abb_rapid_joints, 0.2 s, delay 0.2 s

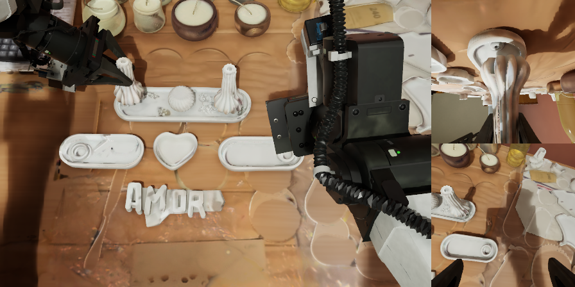R joints 8 65 50 -29 8 -9, 334 -198 179, 72 -4 -70, 14 -97 20, 93. L joints -1 132 111 -67 45 -90, 451 91 87, 1 -71 -71, 100 -3 3, 25. Camera 43 -66 625, 46 1 -89, 1 -100 0
T_ROB_R: MoveAbsJ [7.8,65.1,50.1,-29.4,7.6,-8.6], vmax, fine, tool0;
T_ROB_R: g_MoveTo 93.1;
T_ROB_L: MoveAbsJ [-1.3,132.2,111.4,-67.3,44.7,-89.9], vmax, fine, tool0;
T_ROB_L: g_MoveTo 25.4;

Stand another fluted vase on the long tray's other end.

T_ROB_R: g_MoveTo 93.5;
T_ROB_L: MoveAbsJ [-0.6,132.8,109.2,-66.6,51.0,-90.1], vmax, fine, tool0;
T_ROB_L: g_MoveTo 8.2;
